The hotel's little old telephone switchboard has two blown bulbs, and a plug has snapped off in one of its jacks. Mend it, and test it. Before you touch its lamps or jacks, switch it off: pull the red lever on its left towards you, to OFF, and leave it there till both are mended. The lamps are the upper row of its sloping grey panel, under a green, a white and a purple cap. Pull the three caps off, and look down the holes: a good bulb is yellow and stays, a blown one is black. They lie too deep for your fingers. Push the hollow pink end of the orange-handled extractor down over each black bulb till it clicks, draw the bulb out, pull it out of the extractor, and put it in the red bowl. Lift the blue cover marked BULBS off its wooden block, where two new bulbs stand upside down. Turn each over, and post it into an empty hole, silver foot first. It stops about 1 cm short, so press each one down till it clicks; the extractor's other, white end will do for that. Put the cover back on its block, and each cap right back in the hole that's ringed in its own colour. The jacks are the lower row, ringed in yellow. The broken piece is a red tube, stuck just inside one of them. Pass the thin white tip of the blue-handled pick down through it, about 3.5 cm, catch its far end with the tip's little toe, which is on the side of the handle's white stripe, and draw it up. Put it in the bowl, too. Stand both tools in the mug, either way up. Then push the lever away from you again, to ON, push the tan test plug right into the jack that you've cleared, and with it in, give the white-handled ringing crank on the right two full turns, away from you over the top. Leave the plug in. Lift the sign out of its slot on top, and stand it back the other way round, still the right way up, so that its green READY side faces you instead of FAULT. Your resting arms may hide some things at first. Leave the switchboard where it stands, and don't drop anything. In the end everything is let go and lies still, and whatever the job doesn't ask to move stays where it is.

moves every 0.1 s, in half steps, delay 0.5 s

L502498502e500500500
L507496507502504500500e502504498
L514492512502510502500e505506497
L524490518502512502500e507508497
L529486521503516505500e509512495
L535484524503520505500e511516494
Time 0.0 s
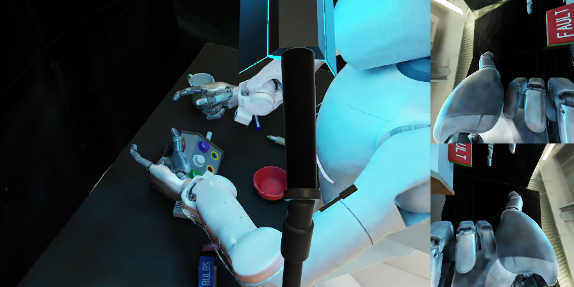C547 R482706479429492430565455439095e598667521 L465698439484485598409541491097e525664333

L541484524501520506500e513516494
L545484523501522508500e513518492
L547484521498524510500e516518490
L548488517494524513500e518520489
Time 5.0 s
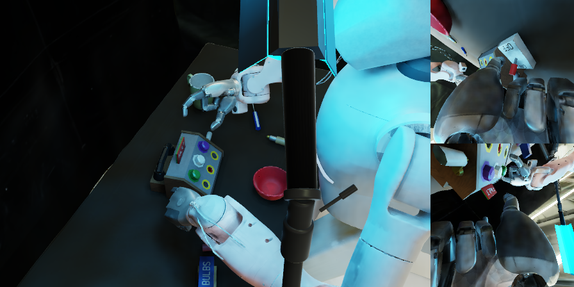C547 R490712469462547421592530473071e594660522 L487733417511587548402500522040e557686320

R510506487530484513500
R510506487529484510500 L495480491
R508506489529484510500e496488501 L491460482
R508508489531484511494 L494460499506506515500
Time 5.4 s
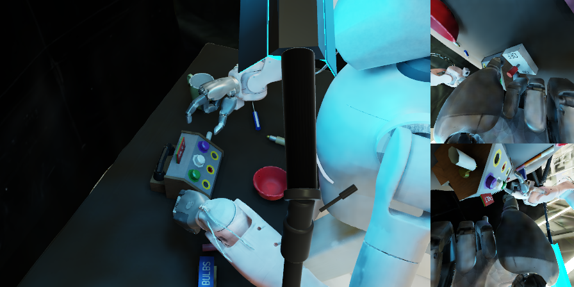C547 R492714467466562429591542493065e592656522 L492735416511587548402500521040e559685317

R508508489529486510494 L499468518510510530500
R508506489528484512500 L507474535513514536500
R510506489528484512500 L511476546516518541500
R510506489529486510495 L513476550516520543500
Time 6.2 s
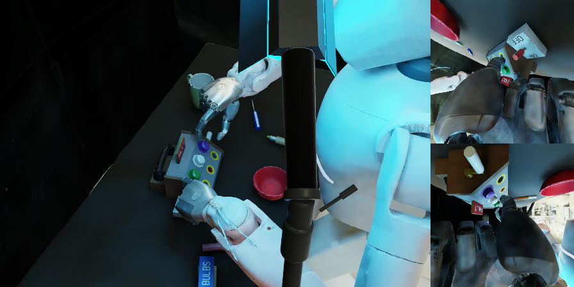C547 R496717461467583455578550536055e588648523 L492724421492582557409471530040e560684315

L503496507e483488495
hold
hold
hold
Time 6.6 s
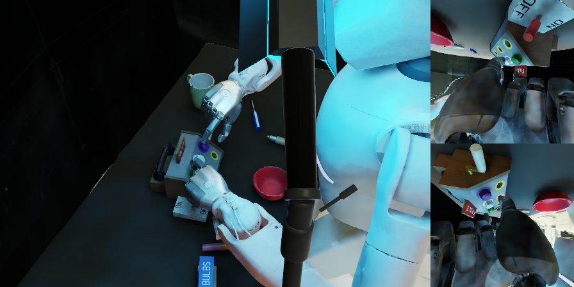C547 R498719459464589472569545557047e587644523 L494719432475568569430438536040e560686318

hold
R488516502 L488516502
R473530504 L473532506
R475532502500498500494 L474530508
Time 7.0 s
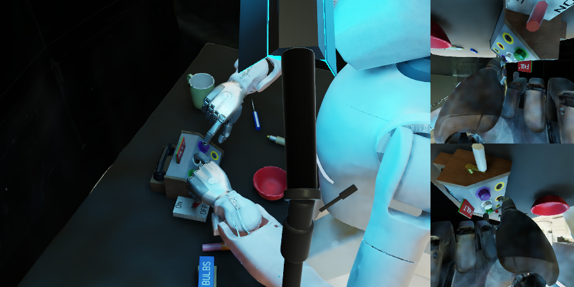C547 R498719459464589472568545557047e585644522 L495719433475568569431437536040e558687320

R477528503500498500494 L479524507e472494514
R488514500500500500469 L489512504502500500469e475490504
R498502498500500500472 L494500499500500502469
R500500500500500500490 L500502500500500500489
R500500500500500500490 L500502500500500500489
R500500500500500500490 L500500500500500500489
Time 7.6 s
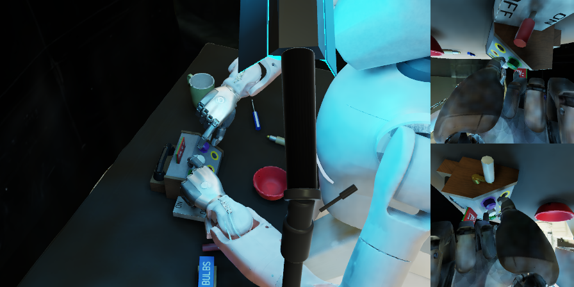C547 R493726460464589473568545558040e582647519 L490726434475568569431437536040e556688323

hold
hold
R509490497 L506492499
R515482496 L515482496e487476480
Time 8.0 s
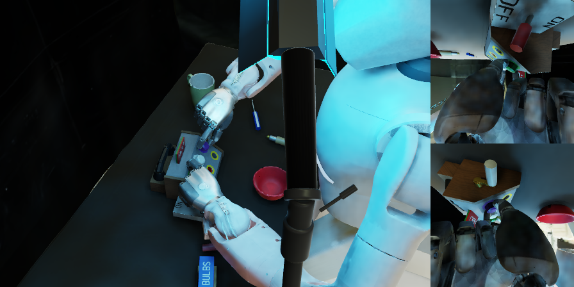C547 R493726460464589473568545558023e582647519 L489726434475567570432437536023e553686323

R517480496 L517480494e483472477
R516480498 L515480494
R508488499 L509490497
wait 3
R513496518492522487490 L526516488493506477490
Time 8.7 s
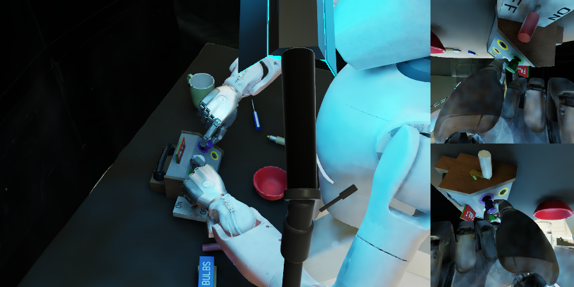C547 R496722459464589472567545558023e584645520 L493721434475567570432437536023e552683320

R529492535484544473490 L554534476487510455490
R530492541482548471490 L561538471485510451490
R528492543482548473490 L561538473485512449490
R525502546482550473490 L559538473487512450490
R521512548480548473490 L559536473487512452490
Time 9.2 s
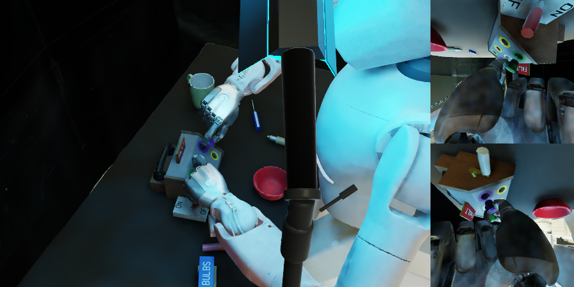C547 R498721460466590473574543552023e587644522 L495723432482570569427443539023e552681318

R515528551477548476490 L543540480489508466490
R510540556477550478490 L524542487495504479490
R507552560477550478490 L513532496498502490490
R501558563477550480490 L504522501
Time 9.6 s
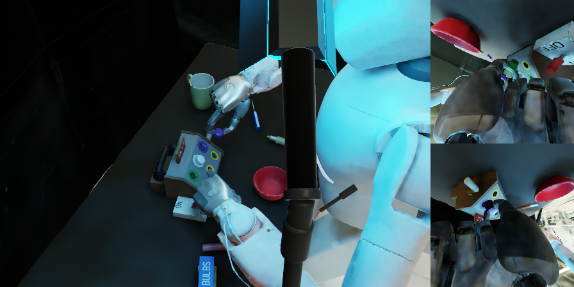C547 R504720470476592471595529514023e597644527 L508731426517578561416479550023e553677314

R501558549482538485490 L500512500500500500522
R501556535488528488490 L500502502502500500522
R500542516493514495490 L500500502502500500513
R500528500 L502500500
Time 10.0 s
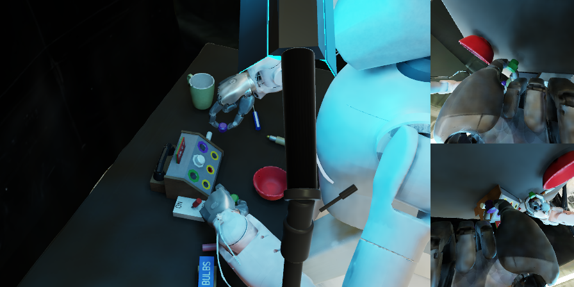C547 R506729483479590463596511473023e602647529 L515739423534576555416498554023e553677313

R500514498500500500524 L500472500
R500504498500500500524 L496444499
R498500500500500500513 L472438496502492502500
L453438493505482505500
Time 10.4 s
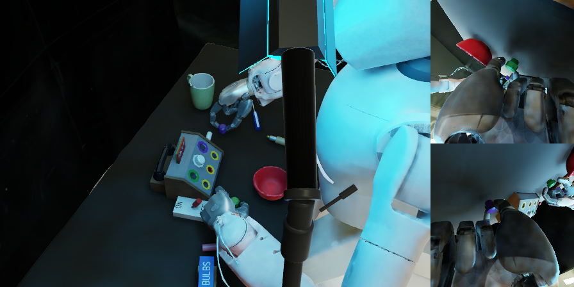C547 R507740491478588458588499452023e602651528 L515741423534576556416498554039e553677314

R500474498 L437436490509476507492
R501446496 L427438489509474507492
R494442483509486509500 L425438489509472507491
R491448466516472517500 L425436489509472507494
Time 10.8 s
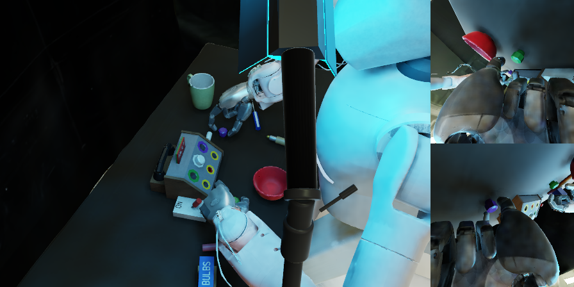C547 R507742491478588458588499452041e601652527 L512731423532576557414497551040e552675311

R491452450519464521500 L458464494506486503500
R489454440520458525500 L492492499
R486460435520456527500
R486466433522456526500
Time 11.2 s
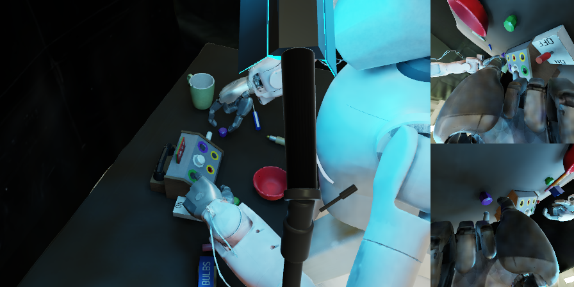C547 R506733489478589460590503457041e602649529 L497717421515573567406489533030e552671309

R485474429523454524500
R483480427521452523500
R481490426521452521500
R477498424521452521500
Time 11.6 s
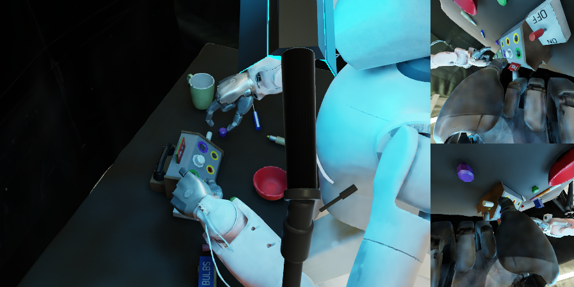C547 R503723476472590467596525488041e600646528 L491713420510571570404487527028e551670308

R478502420521452521500
R478502418521452519500
R487500453511472510500
R498500488502494502500
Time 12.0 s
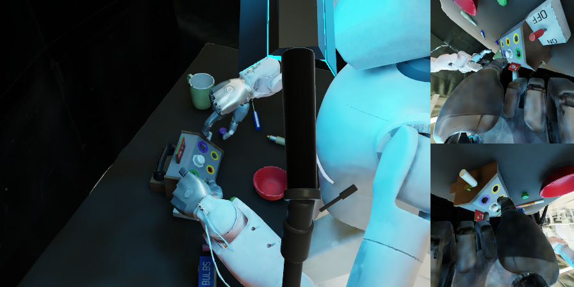C547 R500719460467590472587540528041e590644524 L491713420510571570404487527028e551670308

hold
hold
hold
hold
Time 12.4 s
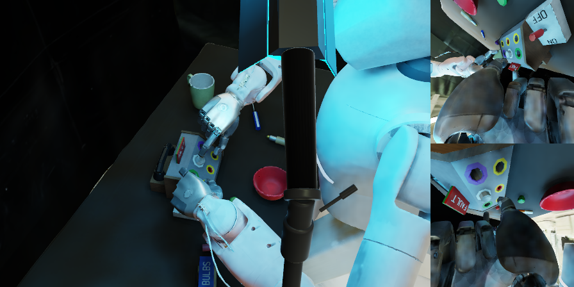C547 R495719445464589473568545558041e580644518 L491713420510571570404487527028e551670308

R487516504
R475532506
R475532502
R480528501
R490514500498500500468
R498502498498500500468
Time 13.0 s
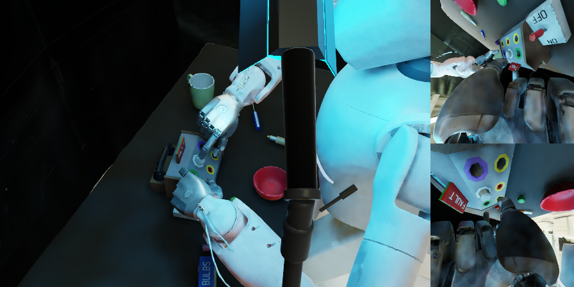C547 R494721446464589473568545558041e578645516 L491713420510571570404487527028e551670308

R498500500500500500490
R498498500500500500490
R500498500500500500490
R500500500
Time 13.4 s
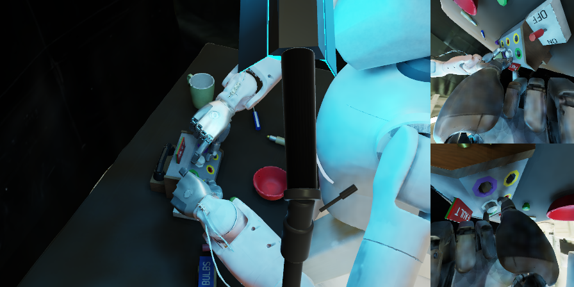C547 R490726447464589473568545558024e576649513 L491713420510571570404487527028e551670308

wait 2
R506490499
R512480498
R517478496
R516478498
R508488499
hold
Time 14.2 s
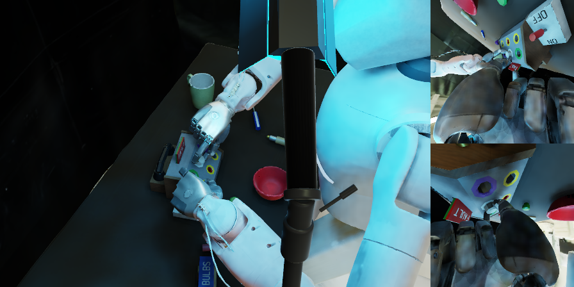C547 R491725446464589473568545558023e576648514 L491713420510571570404487527028e551670308

hold
hold
R520510525490520488490
R539522550479540477490
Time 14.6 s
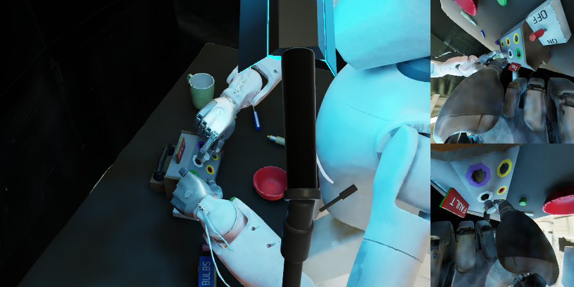C547 R494721446464589473568545558023e578646516 L491713420510571570404487527028e551670308

R541526561478544472490
R542524559478544472490
R544524559480544475490
R544524559480544475490
R542524559478544474490
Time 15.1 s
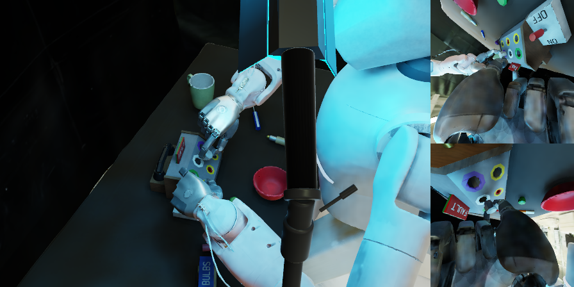C547 R498724451468590471580542543023e583647520 L491713420510571570404487527028e551670308

R544524559478544474490
R544524557478544472490
R542524557478544472490
R532530543485532481490
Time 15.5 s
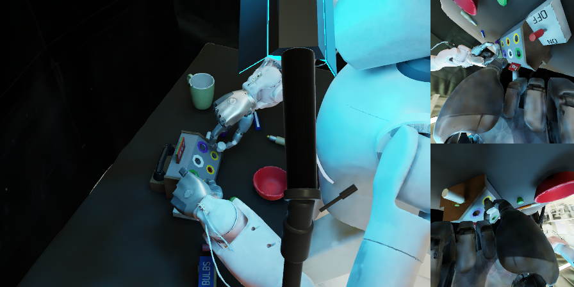C547 R507729464476590465596528507023e595649526 L491713420510571570404487527028e551670308

R522536530490520488490
R510530514495510493490
R502522502
R498512498500500502524
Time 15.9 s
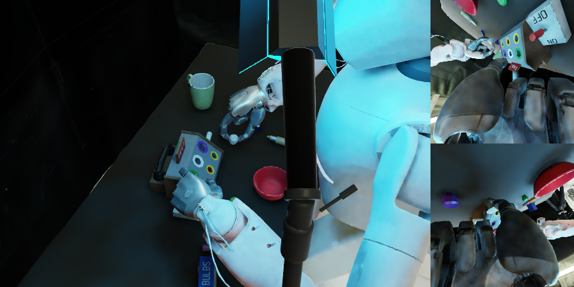C547 R517735477481588457595506470023e605650529 L491713420510571570404487527028e551670308

R500502498500500502524
R500500500500500500514
hold
hold
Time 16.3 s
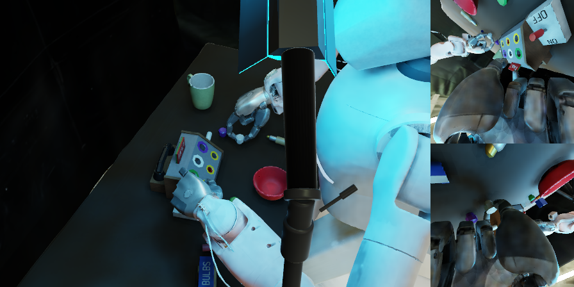C547 R520741481482587455592499462023e608651530 L491713420510571570404487527028e551670308

hold
hold
hold
hold
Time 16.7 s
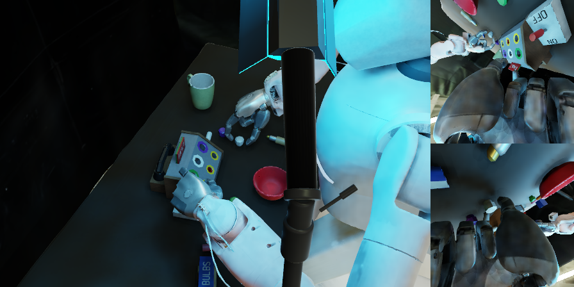C547 R520742481481587455592500462042e608651530 L491713420510571570404487527028e551670308

R500472498
R499446496
R495448477512486500500
R497458455525472498500
R495464437533464497500
R495468424537460498500
R494468420539458498500
R494470420539456498500
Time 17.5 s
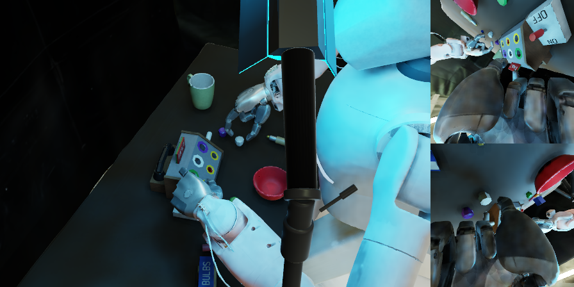C547 R519734478484589458594501466042e607648530 L491713420510571570404487527028e551670308

R494470420537456498500
R494470420539456498500
R494468418539456498500
R494468418539458498500
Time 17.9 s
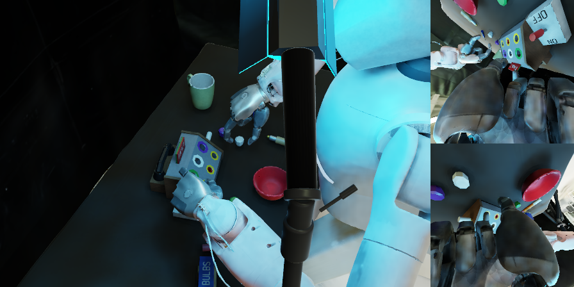C547 R518726463496598481600503496042e597642527 L491713420510571570404487527028e551670308

R494470418539458496500
R496470419537456496500
R499484453520474499500
R500496488504494501500
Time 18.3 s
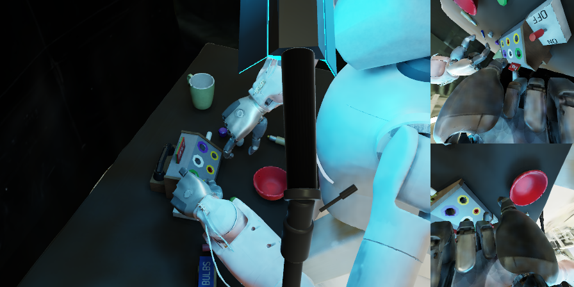C547 R517720445500599511595497530042e579635516 L491713420510571570404487527028e551670308

hold
hold
hold
R502518462495476507500
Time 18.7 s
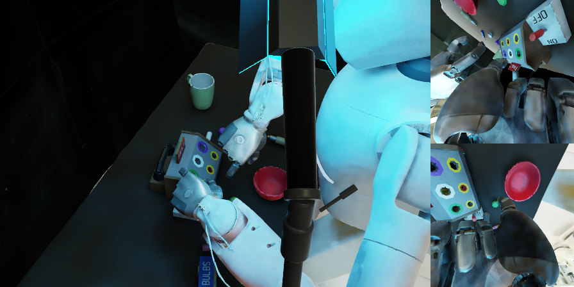C547 R517714430496594534584485552042e565629502 L491713420510571570404487527028e551670308

R504534422492452515500
R510538410492448515500
R509538412492448515500
R509540412492448515500
R509540412490448515500
R509538412490446515500
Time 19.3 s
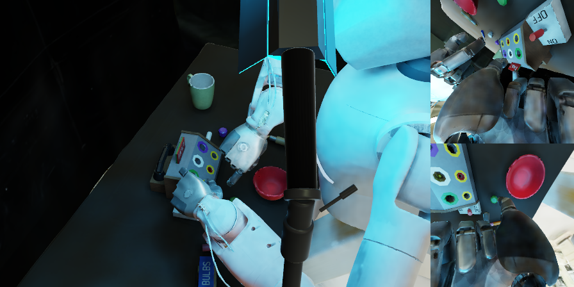C547 R516718422485595529574492567042e562630498 L491713420510571570404487527028e551670308

R509538412492446515500e484540447
R506522450495472509500e492528472
R504506488
hold
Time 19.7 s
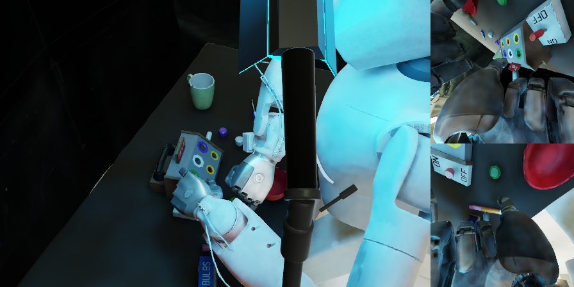C547 R518726402465593512542505591042e556634487 L491713420510571570404487527028e551670308

hold
hold
R500520500500498500500
R500540500
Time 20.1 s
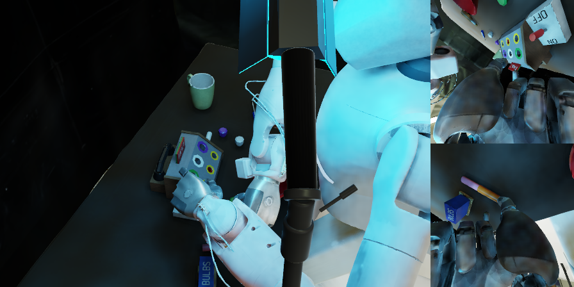C547 R519731391457590499520510597042e554639480 L491713420510571570404487527028e551670308

R502540500500498498500
R500534500
R500530500
R502526498
R505518497500498500482
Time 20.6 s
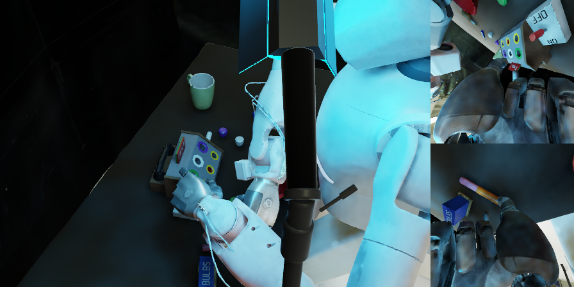C547 R519735391457590499519510598042e554641479 L491713420510571570404487527028e551670308

R507512495500498500482
R505508497500500500483
R504506499500500500490
R502504498500500502491
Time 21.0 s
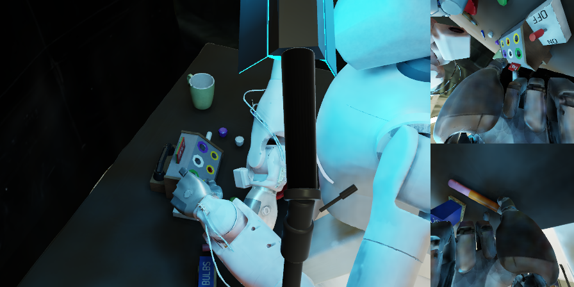C547 R519742391458591499519510598042e554646477 L491713420510571570404487527028e551670308

R502504500502500500492
R502502502502500500492
R502502502500500500492
R502502502
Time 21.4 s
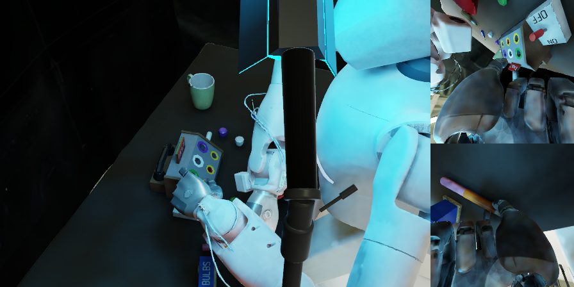C547 R520744390458591498518511598018e554647476 L491713420510571570404487527028e551670308

R502502500
R502502500
R502488502
R502472502
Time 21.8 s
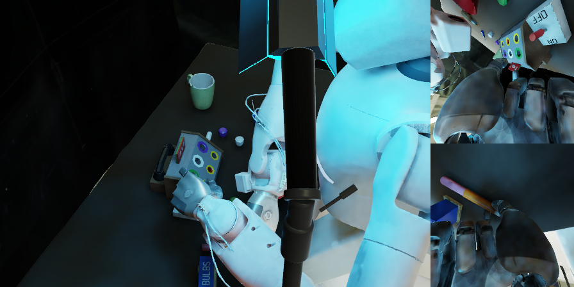C547 R520744390457590498518511598017e554647476 L491713420510571570404487527028e551670308

R500464502
R500464502
R500480502
R500496500
hold
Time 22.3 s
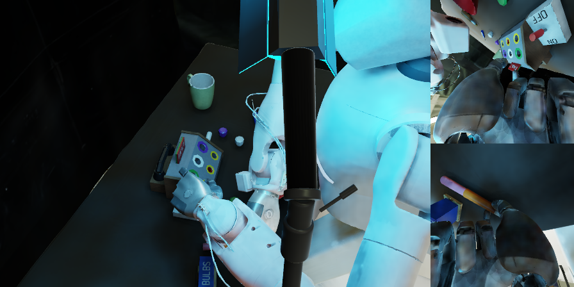C547 R520741390457590498518511598017e554646477 L491713420510571570404487527028e551670308

hold
R500478526486516488490
R498458550471532477490
R493454560467536477490
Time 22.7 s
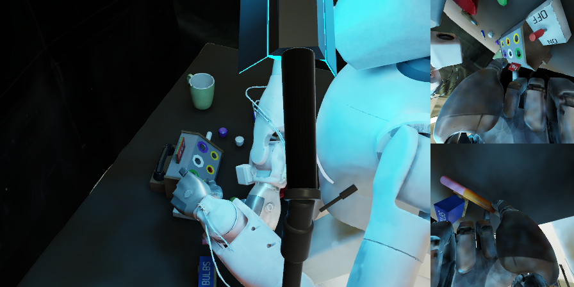C547 R520736390457590498518511598017e555642481 L491713420510571570404487527028e551670308

R495454560465536476490
R491454557465536476490
R490456555467536477490
R486456554463532476490
R482456552459528478490
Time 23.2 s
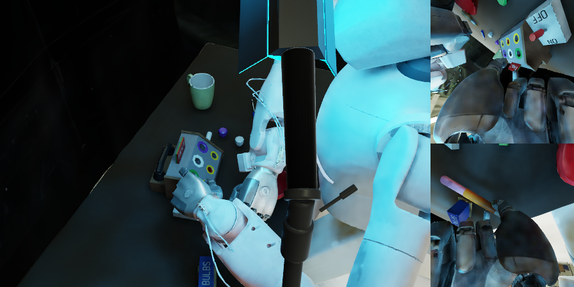C547 R520729399469594489538523590017e559642492 L491713420510571570404487527028e551670308

R480458550457524479490
R477458547454522481490
R473460546454522481490
R473462546455520479490
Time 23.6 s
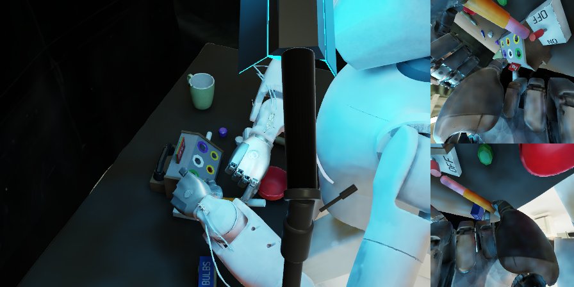C547 R518719411481593469565536567017e570644508 L491713420510571570404487527028e551670308

R473462544455520479490
R473462542454522481490
R473488530472514488490
R475514518489504494490
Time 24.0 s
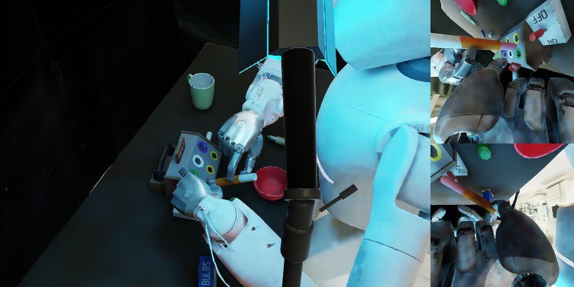C547 R513709421487580441581543540017e581648517 L491713420510571570404487527028e551670308

R487510504
hold
hold
hold
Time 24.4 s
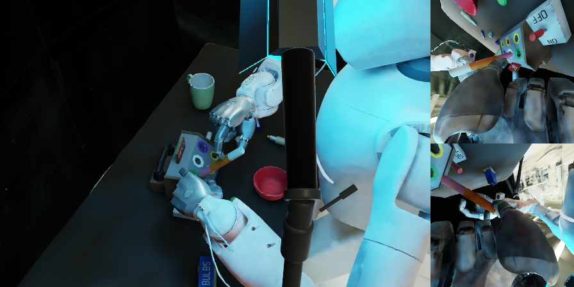C547 R506703430487560421591540515017e586653520 L491713420510571570404487527028e551670308

hold
R498502500502500502490
R496506499503502505490
R492510501
